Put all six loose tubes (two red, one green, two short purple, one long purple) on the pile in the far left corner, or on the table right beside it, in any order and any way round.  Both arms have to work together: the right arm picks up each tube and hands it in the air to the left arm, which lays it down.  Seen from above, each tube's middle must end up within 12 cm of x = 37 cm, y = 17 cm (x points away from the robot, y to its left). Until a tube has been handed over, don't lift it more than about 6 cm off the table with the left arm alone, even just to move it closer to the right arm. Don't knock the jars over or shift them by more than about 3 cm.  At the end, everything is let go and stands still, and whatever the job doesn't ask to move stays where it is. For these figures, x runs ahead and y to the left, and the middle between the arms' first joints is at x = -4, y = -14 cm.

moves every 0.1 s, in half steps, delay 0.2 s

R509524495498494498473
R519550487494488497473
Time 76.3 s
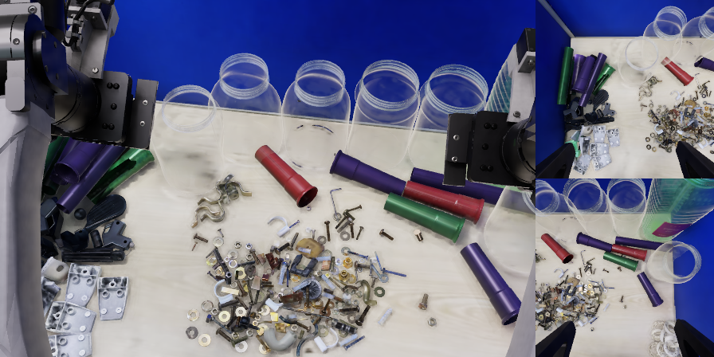C558 R562628339510588546599496487092 L455621345504585552599505484092

R528572482491484495486
R530570482495478493500
R523552489501476492500
R523550493503472492500
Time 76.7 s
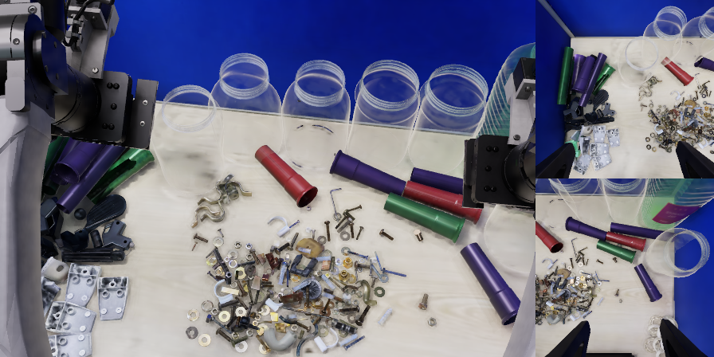C558 R566639336509592538599495490065 L455621345504585552599505484092

R523556493503472492500
R527564490501472492500
R527566490501470490500
R527564492501470490500
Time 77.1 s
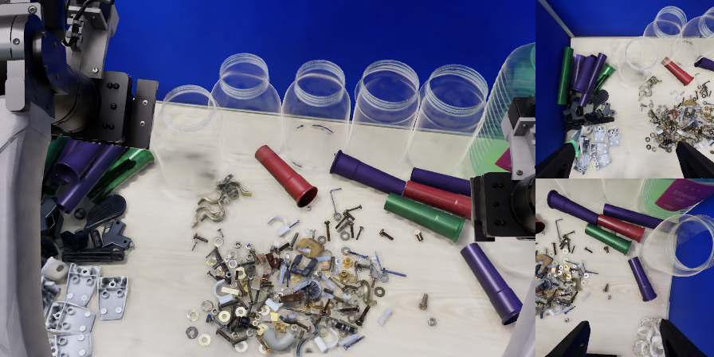C558 R570651332507594534600492499065 L455621345504585552599505484092

R529564492501470490500
R529566492501470490500
R531570492499470492500
R531574492497470492500
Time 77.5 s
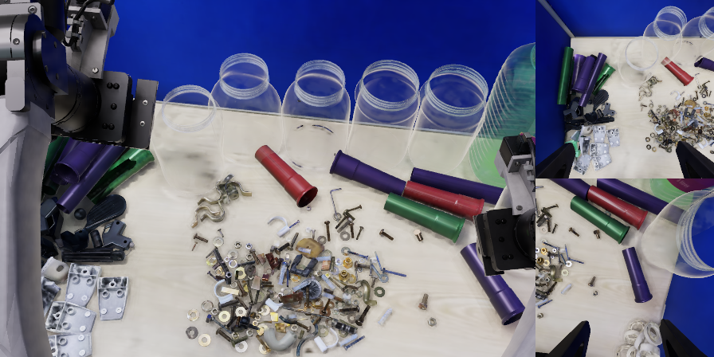C558 R574662330507595530599490509065 L455621345504585552599505484092

R531578492495470495500
R529576492495472495500
R526568495497474494500
R522554495499478494500
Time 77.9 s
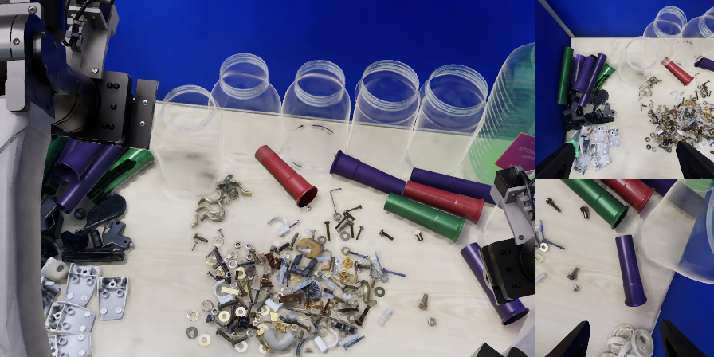C558 R580676326507596526597487522065 L455621345504585552599505484092

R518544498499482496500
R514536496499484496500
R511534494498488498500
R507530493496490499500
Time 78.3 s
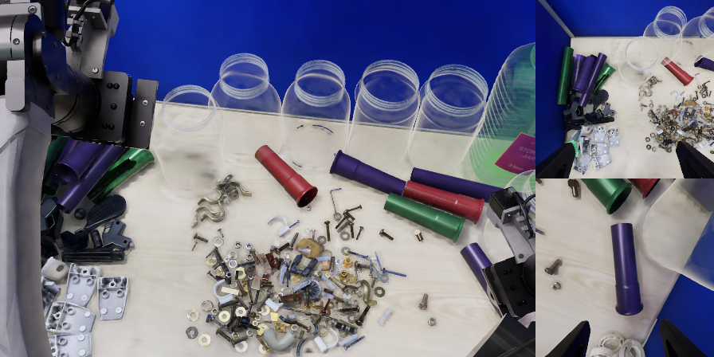C558 R584684325508596525594485531065 L455621345504585552599505484092

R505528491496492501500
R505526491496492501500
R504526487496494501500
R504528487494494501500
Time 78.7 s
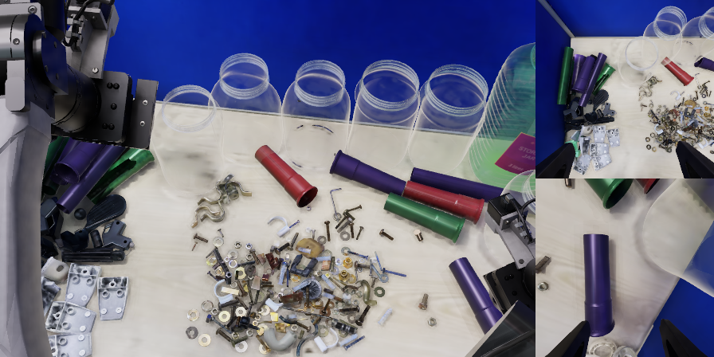C558 R585687326508596525592483535065 L455621345504585552599505484092

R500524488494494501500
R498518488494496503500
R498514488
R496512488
